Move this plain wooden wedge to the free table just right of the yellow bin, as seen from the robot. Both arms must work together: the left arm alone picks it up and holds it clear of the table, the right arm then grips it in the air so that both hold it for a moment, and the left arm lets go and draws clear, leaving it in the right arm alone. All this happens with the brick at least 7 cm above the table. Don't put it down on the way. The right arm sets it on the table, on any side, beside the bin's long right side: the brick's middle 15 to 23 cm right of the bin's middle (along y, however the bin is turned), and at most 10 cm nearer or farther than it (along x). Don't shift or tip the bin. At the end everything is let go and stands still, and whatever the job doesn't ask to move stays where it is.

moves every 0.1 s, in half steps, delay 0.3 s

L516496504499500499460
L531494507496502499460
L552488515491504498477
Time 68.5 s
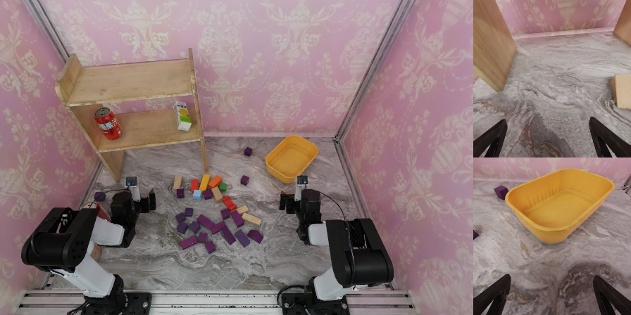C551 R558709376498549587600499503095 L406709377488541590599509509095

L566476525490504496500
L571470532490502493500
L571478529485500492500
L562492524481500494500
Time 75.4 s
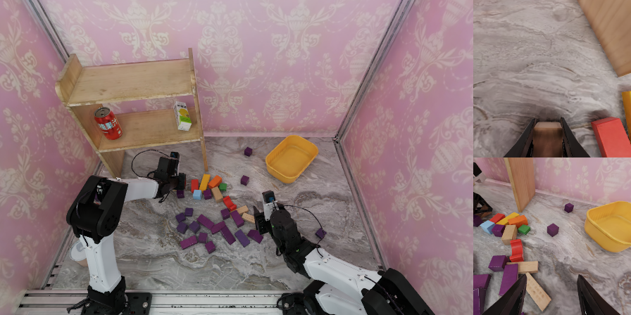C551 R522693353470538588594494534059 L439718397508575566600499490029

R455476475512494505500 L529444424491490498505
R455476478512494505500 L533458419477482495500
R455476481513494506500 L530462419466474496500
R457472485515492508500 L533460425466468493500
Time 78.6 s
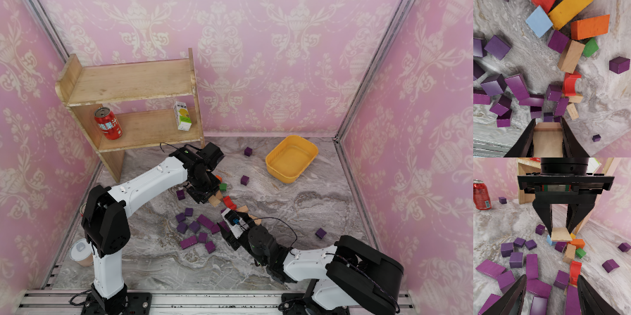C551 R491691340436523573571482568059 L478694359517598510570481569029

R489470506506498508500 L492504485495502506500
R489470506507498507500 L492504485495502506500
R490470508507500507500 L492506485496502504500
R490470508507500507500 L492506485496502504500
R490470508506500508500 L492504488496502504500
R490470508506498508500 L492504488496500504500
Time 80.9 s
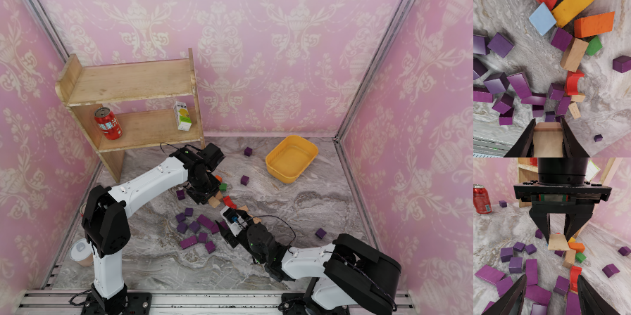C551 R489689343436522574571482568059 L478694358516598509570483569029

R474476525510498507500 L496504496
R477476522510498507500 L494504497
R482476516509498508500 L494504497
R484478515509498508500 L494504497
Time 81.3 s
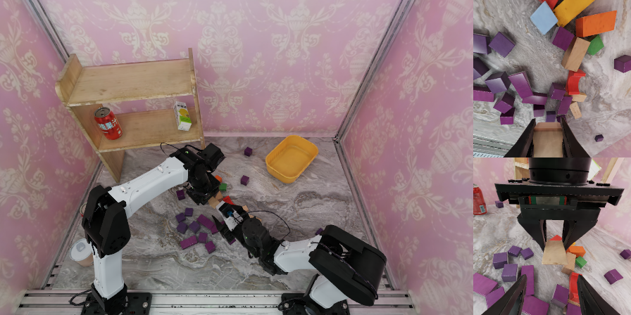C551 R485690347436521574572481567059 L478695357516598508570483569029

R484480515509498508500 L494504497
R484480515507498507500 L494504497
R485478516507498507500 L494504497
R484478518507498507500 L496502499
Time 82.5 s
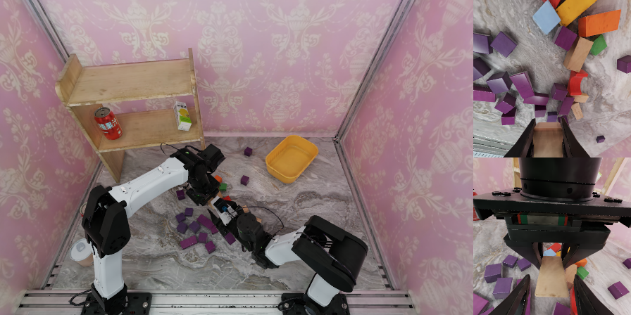C551 R482689351435517574572481567046 L477695357515599507570484569029

R496486504504498504490
R496486504504498504490
R494486503504498504490
R496486504504500504490
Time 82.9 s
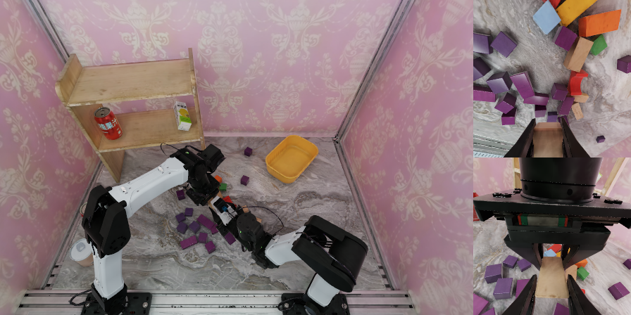C551 R482689351435517574572481567032 L477695357515599507570484569029

R496486504504500504495
R496486504504500504495
R496484504504500504495
R496486504504500504505
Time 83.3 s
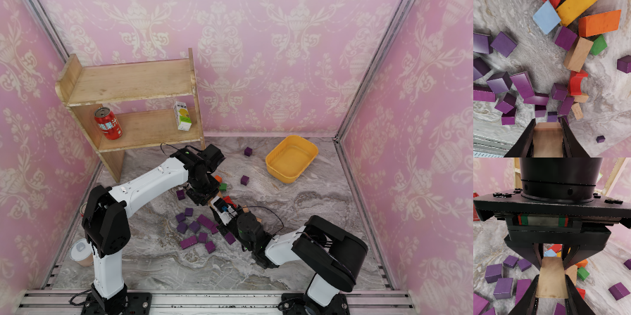C551 R481689351435517574571481567028 L477695357515599507570484569029

R496486504
R496486504
R496486504
R496486504
R496486504
R496486504
R497486503
R497486503
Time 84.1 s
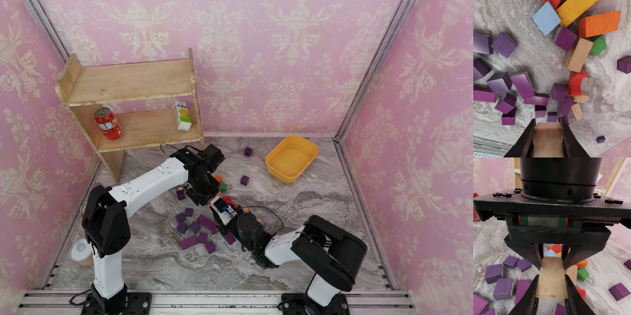C551 R481689351435516574571481567029 L477695357515599508570484569029

R497486503
R497486503
R499486501
R499488501
R499488501
R499488501
R499488501
R499488501
R499488501
R499488501
R499488501
R499488501
R499488501
R499488501
R499488501
R499488501 L501500499500500500524
R499488501 L501500499500500500524
R500496500 L501500499500500500515
R507518495496500496500
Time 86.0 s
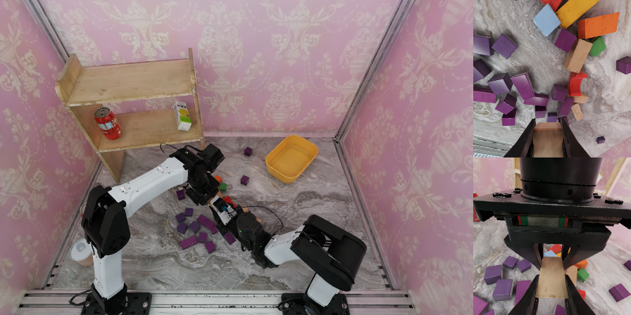C551 R481688352434515574571480567029 L477695357515599508570484569037

R508524494493500493500
R508526494493500493500
R508528494493500493500 L494486500
R508528494493500493500 L490472502
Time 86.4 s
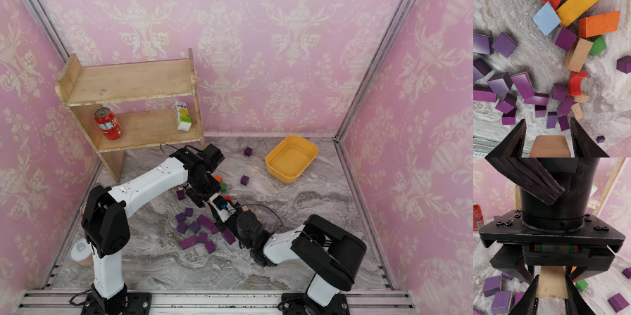C551 R480684353434510574572481566029 L477695357515599507570484569052

R508528494493500493500 L475450501
R508528494491500492500 L463430505
R524528497491500492500 L453426504506504497500
R543526501491500492500 L443432503507508498500
R568526508490500491500 L445448496509514502500
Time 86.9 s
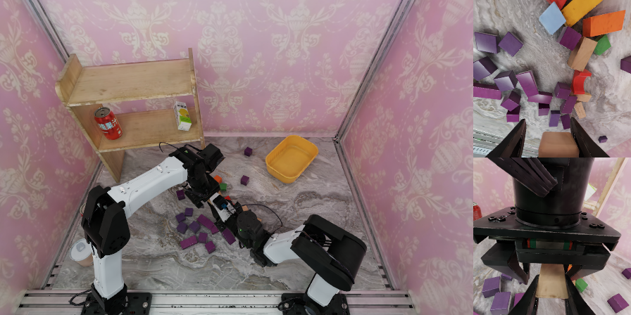C551 R480684353434509575572481566029 L475692355513599506570486570052

R594534518490506488500 L440462491507516507500
R613546530484516485500 L430474488506516514500
R625558541476524481500 L414488484502514521500
R624560542472526480500 L413498480503514524500
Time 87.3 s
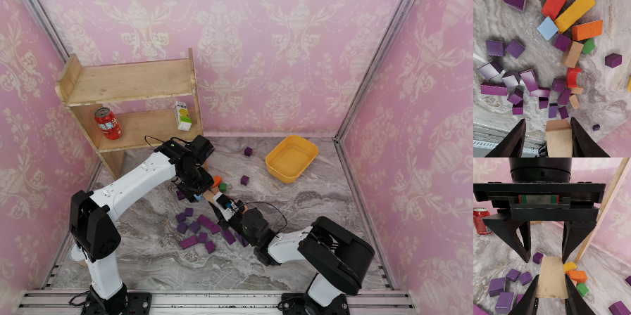C551 R483679351427505568566482572029 L473683357522597512573476564052

R594552518469512483500 L443494491508518515500
R580556505465506485500 L460494499512522511500
R577564502462504485500 L465490506513520509500
R578568503460506485500 L465492509515520508500
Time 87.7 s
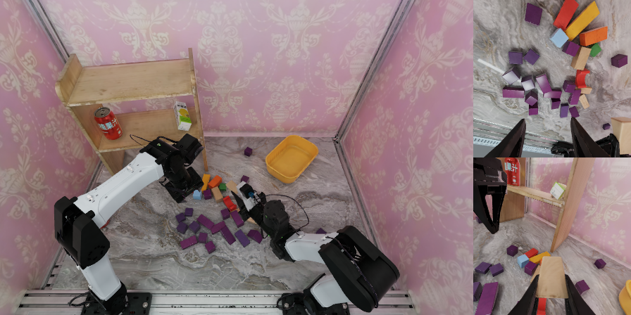C551 R503678362440509579577482561029 L462682353515598510578482560053

R575566504458504486500 L466492510515520508500
R573558507458504489500 L468492511515516508500
R570548509461504492500 L472492513514514505500
R568544508461504492500 L479494514513510504500
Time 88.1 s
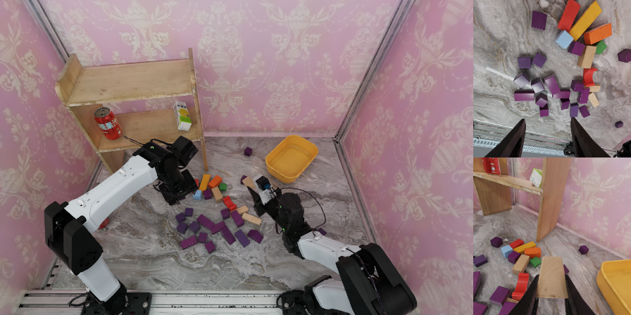C551 R518681366447520582581485556029 L458681351513599511584483552053

R567546507463502493500 L484494515510506504500
R567544507463502493500 L489494517510504504500
R567544507464504495500 L492494517509502502500
R564550507462504495500 L492494517509502502500
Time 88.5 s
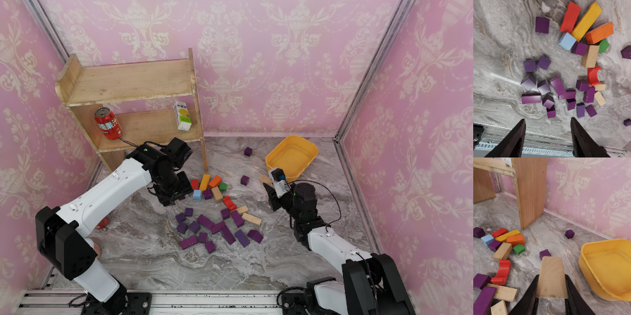C551 R532682372454531583585489551029 L456681351512598513586483548053

R565556505460504496500 L492494517509502502500
R565556505459504498500 L492494517509502502500
R565554505460504499500 L492494517509500502500
R563554506460504499500 L492494517509500502500
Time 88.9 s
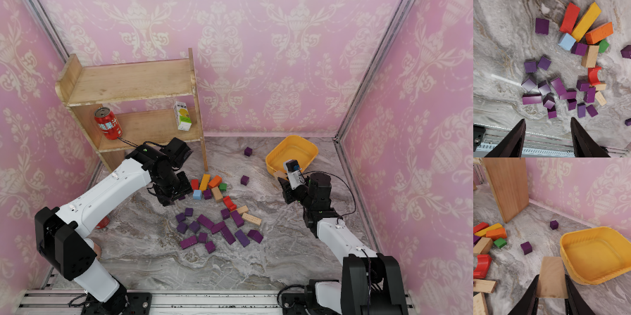C551 R546683377462540583589490545029 L456681351512598513587483547053

R563554506460504499500 L492494517507500501500
R561554504460506502500 L494494516507500501500
R561554504460506502500 L494494516507500501500
R561554504462506503500 L494494516507500501500
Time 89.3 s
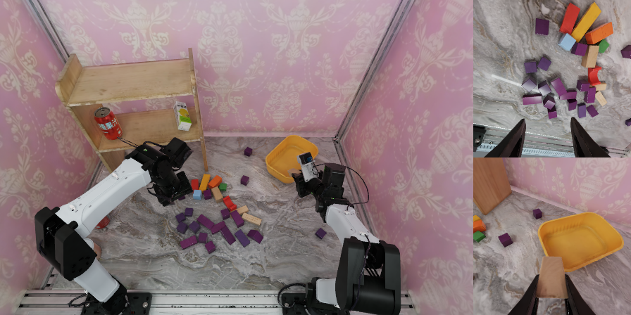C551 R559685383469550581591492540029 L455681351512598513587483547053

R560554506462506503500 L494494516507500501500
R558556504462508503500 L494494516507500501500
R558556504462508503500 L495494514507500501500
R561560504462510503500 L496494513507502501500
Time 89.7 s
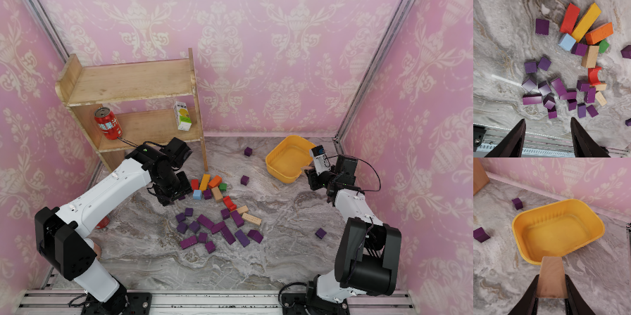C551 R573687389476558578594493534029 L455681351512598513587483547053

R564562504460512502500 L499496507
R564564501459512503500 L500496506
R562566503459512503500 L499496504
R559568500459514503500 L499496501
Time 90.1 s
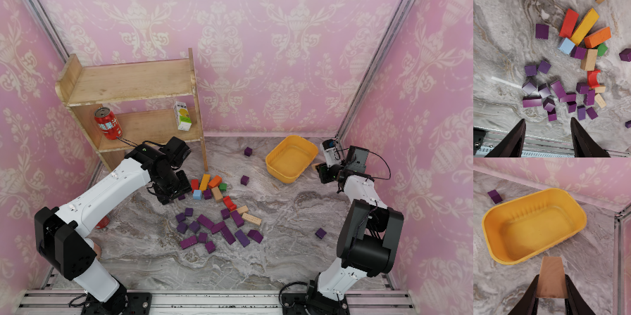C551 R585690395482566573596494529029 L455680352511598516587483546053

R554572497459514503500 L499496501
R541572491461512505500 L499496501
R532568489465512506500
R523566483466508507500 L499496501
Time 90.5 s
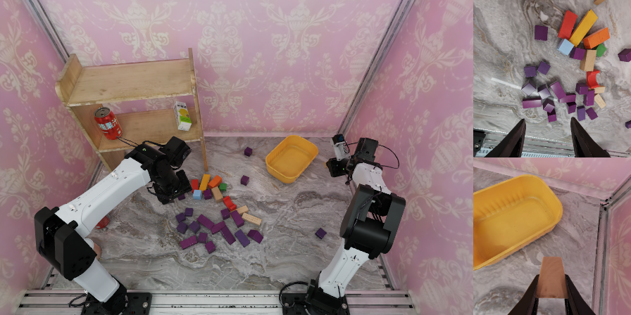C551 R598694401489573568597494522029 L455680353511598516587483546053

R518562484469508507500
R513562482473504508500
R509562481476504508500
R503560481479502508500
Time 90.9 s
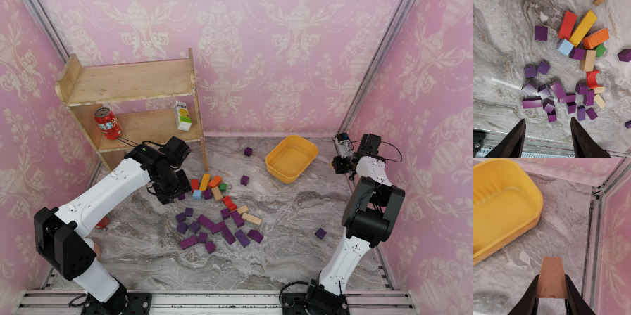C551 R605699405493578562598494518029 L455680353511598517587482546053

R502558483481500509500
R495548482482500508500
R495546482483500509500
R492546482483500509500
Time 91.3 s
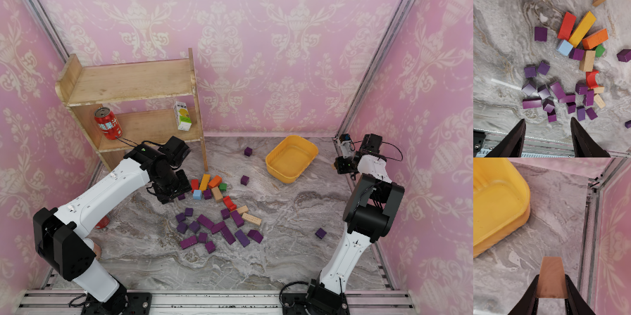C551 R608702406494580560598495517029 L455680353511598517587482546053

R491548483483500509500
R491552483483500509500
R489552485485500508500
R491548486486500509500
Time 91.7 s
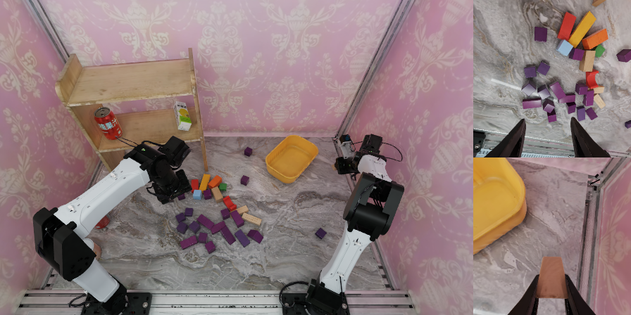C551 R609704406494580560598495517029 L455680353511598517587482546053

R491542486488500508500
R491538483488500508500
R489534482488500508500
R488534481488500508500
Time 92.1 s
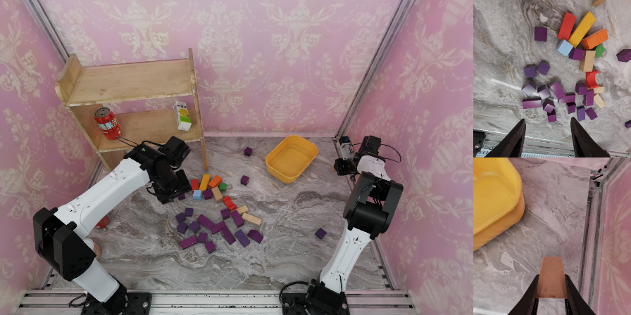C551 R609707407494581559598496517029 L455680353511598517587482546053

R488534481486500509500
R488536478486500509500
R488536478485500508500
R488536478485500508500
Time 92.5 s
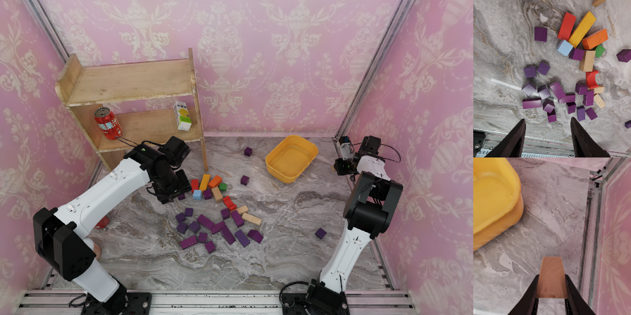C551 R609706407494580560598495517029 L455680353511598517587482546052

R486536479485500508500
R486536479486500509500
R486536479486500509500
R486536479486500509500
R488536478485500508500
R488536478485500508500
R486534479486500509500
R486532479486500509500
R486532479486500509500
R488532478486500509500
R488532478486500509500
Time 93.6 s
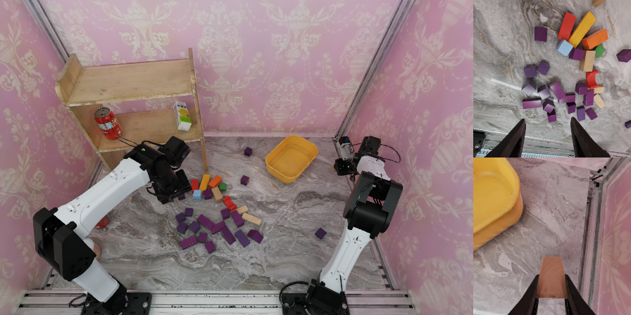C551 R609707407494580559598495517029 L455680353511598517587482546052

R486530479486500509500
R486530479486500509500
R486532479486500509500
R486530479486500509500
R486530479486500509500
R486530479486500509500
R486536479486500509500
R486542479486500509500
R486544482488500508500
R488542484489500506500
R488542484492500506500
R488544484492500506500
R488546484492500506500
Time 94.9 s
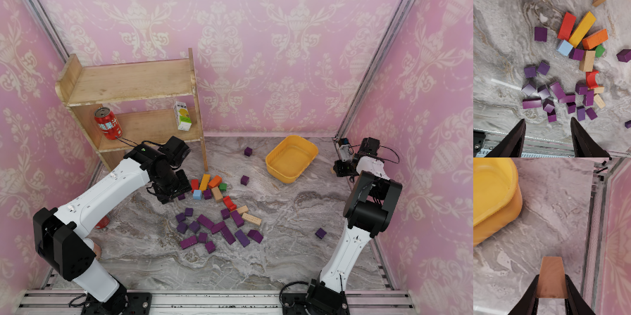C551 R609710406493582557599497517029 L455680353511598517587482546052

R491546486492500506500
R490546488493500505500
R489546485493500505500
R489546485493500505500
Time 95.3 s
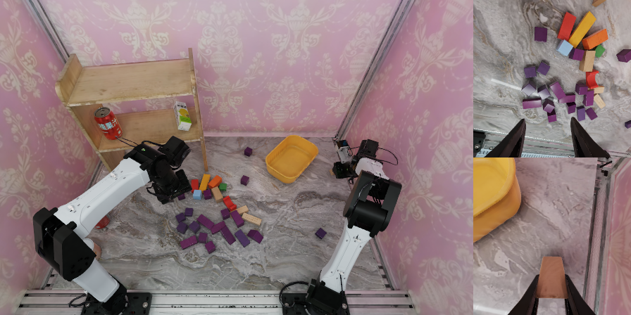C551 R609713406493582557599497517029 L455680353511598517587482546052

R488544486493500505500
R490544488493500505500
R500500500500500500500
R500500500
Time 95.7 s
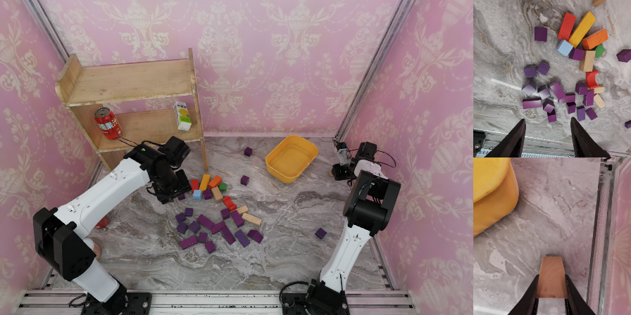C551 R609715406493582557599497517029 L455680353511598517587482546052

hold
hold
R497506494497500500522
R495508493496500502522
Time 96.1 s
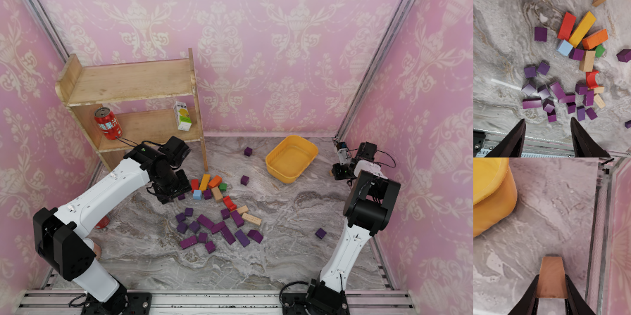C551 R609715407494581559599496517029 L455680353511598517587482546052

R495508493496500502513
R497508494
R497508494
R495508493
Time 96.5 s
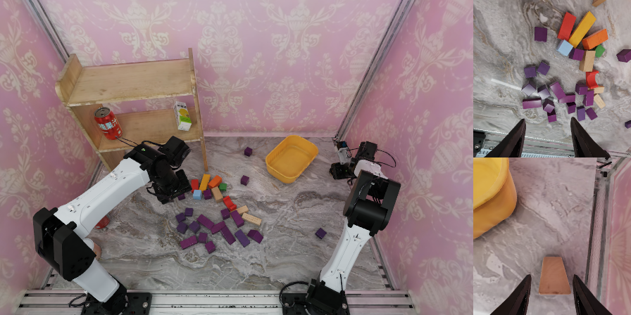C551 R609714407494581559598496517049 L455680353511598517587482546052

R498494485
R499482475
R502458459499500501500
R502432445
R497414438503498500500
R493408439
R485442454
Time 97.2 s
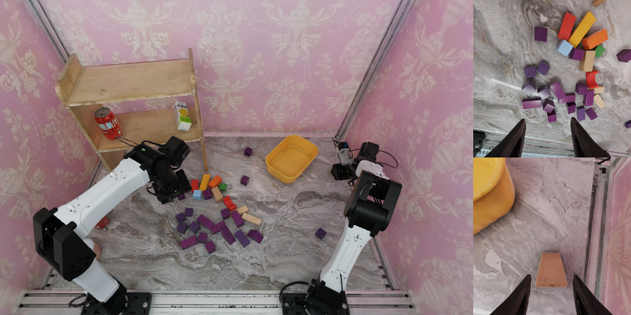C551 R611712404495581558599495516049 L455680353511598517587482546052

R480478466496496504500
R476504476493496507500
R476508478493496507500
R478504483495496506500
